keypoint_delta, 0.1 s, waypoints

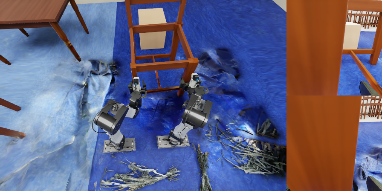R 302 708 532, -5 2 100, 100 2 5, 89. L -53 701 509, 1 -1 100, 100 -4 -1, 72. Camera 957, -2 87 49, 100 2 0

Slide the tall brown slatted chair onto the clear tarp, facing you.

R497501496491500498499498502 L495509498502511508462501492
